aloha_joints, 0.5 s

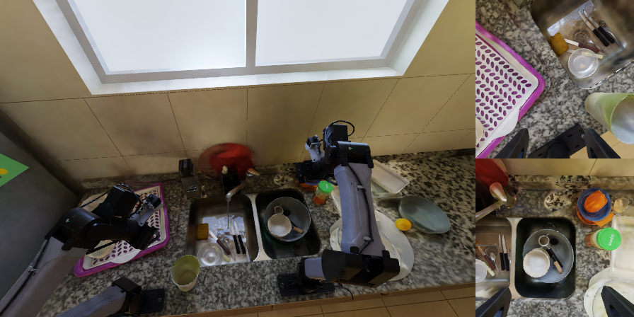R joints -12 77 99 -84 -5 -12, 278 -353 305, 46 1 -89, 2 -100 0, 92. L joints -29 55 70 -83 3 5, 157 218 226, 29 -21 -94, -56 -83 1, 57. Camera -122 -64 839, 69 -5 -72, -9 -100 -2
[-0.500, 0.968, 1.217, -1.449, 0.059, 0.087, 0.61, -0.216, 1.350, 1.727, -1.470, -0.093, -0.213, 1.00]

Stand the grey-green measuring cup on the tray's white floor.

[-0.931, 0.937, 1.084, -1.378, -0.025, -0.149, 0.52, -0.216, 1.350, 1.727, -1.470, -0.093, -0.213, 1.00]
